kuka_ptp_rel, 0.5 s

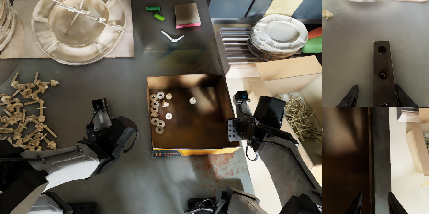R joints -21 69 30 -22 -7 -23, 258 -306 57, 49 -5 -87, 4 -100 8, 39. L joints -41 88 22 8 -41 -42, 282 134 29, 74 23 -63, 25 -97 -5, 55. Camera 12 9 717, 43 -9 -90, -4 -100 9

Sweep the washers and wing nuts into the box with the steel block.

R: PTP_REL {A1 -0.22, A2 -0.95, A3 1.07, A4 -2.04, A5 -0.15, A6 -0.18}
R: GRIP(40.0)
L: PTP_REL {A1 -0.22, A2 -1.24, A3 0.39, A4 -1.82, A5 -0.15, A6 -0.10}
L: GRIP(55.4)
